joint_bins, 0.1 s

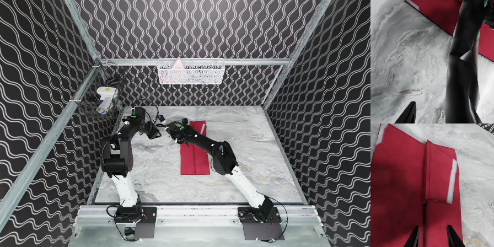R joints 48 152 140 -70 45 40, 442 14 59, 59 -39 -71, -7 -89 44, 32. L joints 2 111 82 -40 29 51, 436 229 98, 31 -48 -82, -83 -56 1, 33. Camera -120 58 895, 62 0 -78, 0 -100 0

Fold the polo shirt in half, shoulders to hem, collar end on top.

125 113 101 157 124 106 91 128 128 128 128 128 128 92
